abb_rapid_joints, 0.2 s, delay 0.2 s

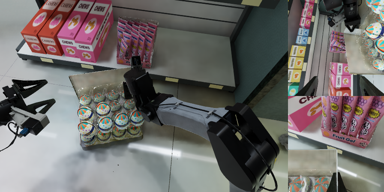R joints 39 116 75 9 25 14, 476 -19 58, 87 16 -47, 18 -98 0, 2. L joints 12 68 38 12 61 95, 335 232 175, 63 -76 -15, -24 -1 -97, 71. Camera 9 -17 641, 56 -5 -83, -3 -100 4
T_ROB_R: MoveAbsJ [38.6,115.6,75.4,9.2,24.8,14.2], vmax, fine, tool0;
T_ROB_R: g_MoveTo 2.3;
T_ROB_L: MoveAbsJ [12.3,68.0,37.8,12.3,61.2,94.5], vmax, fine, tool0;
T_ROB_L: g_MoveTo 70.8;

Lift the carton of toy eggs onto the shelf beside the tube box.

T_ROB_R: MoveAbsJ [36.9,114.6,75.0,8.0,27.5,15.7], vmax, fine, tool0;
T_ROB_R: g_MoveTo 0.0;
T_ROB_L: g_MoveTo 71.1;
